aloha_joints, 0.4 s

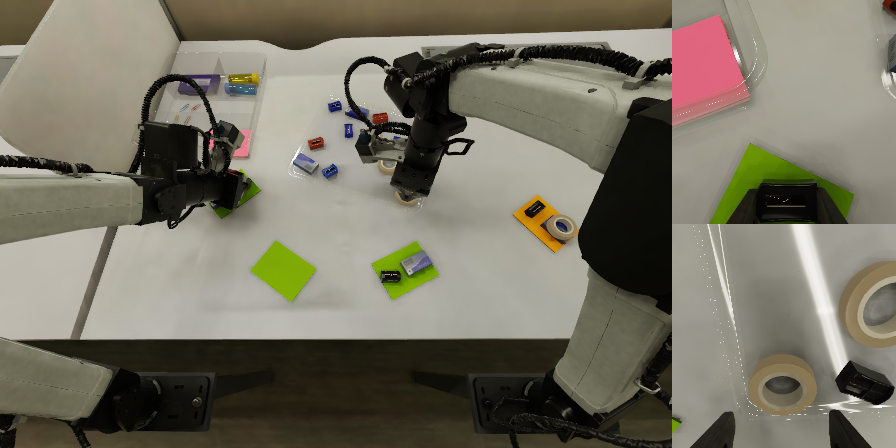R joints 25 122 97 -64 0 -43, 371 -139 47, 1 0 -100, 92 -38 1, 56. L joints -11 101 46 5 7 10, 400 210 21, 59 -25 -77, -39 -92 -1, 34. Camera 59 -7 541, 42 2 -91, 0 -100 -3
[-0.194, 1.767, 0.798, 0.085, 0.127, 0.169, 0.36, 0.432, 2.133, 1.685, -1.120, 0.006, -0.744, 0.59]

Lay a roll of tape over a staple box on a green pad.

[-0.194, 1.767, 0.798, 0.085, 0.127, 0.169, 0.25, 0.432, 2.149, 1.642, -1.062, 0.006, -0.744, 0.58]
